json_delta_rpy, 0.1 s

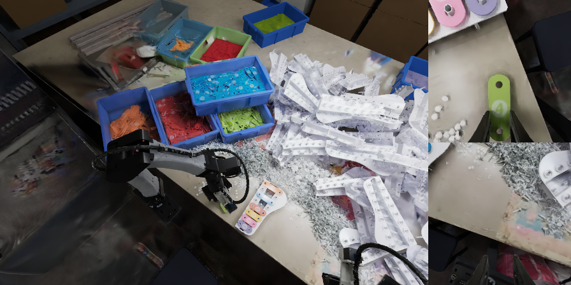R 161 -290 146, 36 16 -92, 40 -91 0, 29. L 161 101 21, -14 -39 -91, -95 31 1, 23. Camera -8 -3 823, 39 32 -87, 64 -77 0

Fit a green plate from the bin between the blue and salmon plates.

{"right": {"grip": 0.30}, "left": {"position": {"x": 1.4, "y": -1.8, "z": 16.3}, "rotation": {"roll": -0.2, "pitch": -0.1, "yaw": 0.2}, "grip": 0.19}}
